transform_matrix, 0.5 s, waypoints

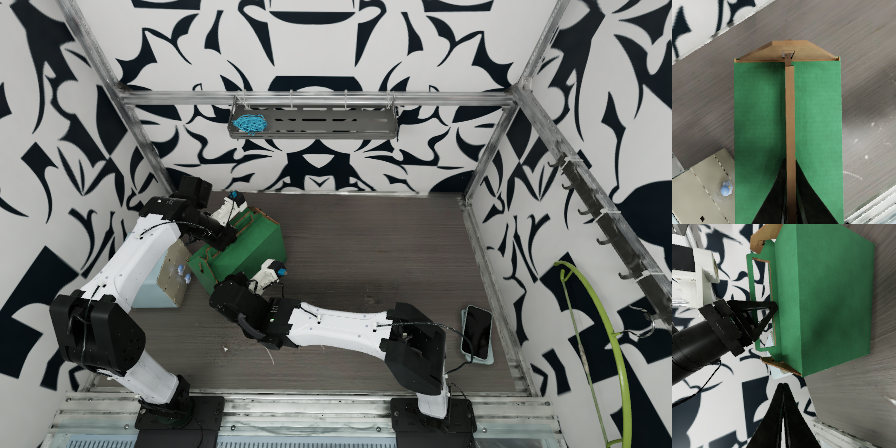R 246 185 242, 73 54 -41, -28 -31 -91, 0. L 384 216 214, 37 -25 -89, -55 -84 1, 6. Camera -114 -63 914, 62 0 -78, 1 -100 1
right matrix: 0.620 -0.279 0.733 0.246 -0.781 -0.314 0.541 0.185 0.079 -0.908 -0.412 0.242; gripper: 0.000
left matrix: 0.750 -0.548 0.370 0.384 -0.488 -0.837 -0.250 0.216 0.446 0.007 -0.895 0.214; gripper: 0.006

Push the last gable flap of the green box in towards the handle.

right matrix: 0.706 -0.217 0.674 0.227 -0.708 -0.239 0.665 0.142 0.017 -0.947 -0.322 0.257
left matrix: 0.751 -0.548 0.368 0.384 -0.487 -0.836 -0.250 0.216 0.445 0.009 -0.896 0.214; gripper: 0.000
